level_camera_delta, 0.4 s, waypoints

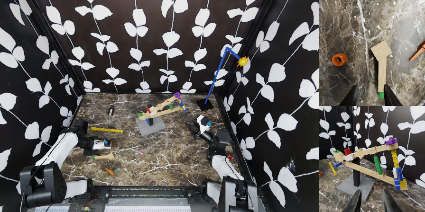R 170 658 433, -70 -4 71, 71 -6 70, 33. L -341 818 335, 26 96 9, 6 8 -100, 37. Camera 892, 1 77 64, 100 -1 0

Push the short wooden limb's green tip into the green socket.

R501498500501501499501 L500506482492501499501
